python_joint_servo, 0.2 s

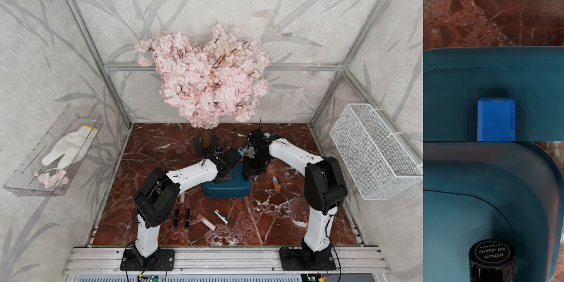R joints 23 112 86 -57 -18 27, 339 -101 87, -3 33 -94, -5 -94 -33, 19. L joints -46 111 81 -40 -19 -43, 340 27 88, 46 0 -89, 1 -100 0, 29. Camera -117 60 889, 63 0 -77, 0 -100 0
right.servo_j([0.403, 1.962, 1.493, -0.992, -0.311, 0.467])
right.gripper.move(0.019)
left.servo_j([-0.798, 1.941, 1.413, -0.704, -0.332, -0.756])
left.gripper.move(0.029)

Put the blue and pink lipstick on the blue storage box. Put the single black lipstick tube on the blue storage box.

right.servo_j([0.403, 1.956, 1.478, -0.959, -0.347, 0.444])
right.gripper.move(0.014)
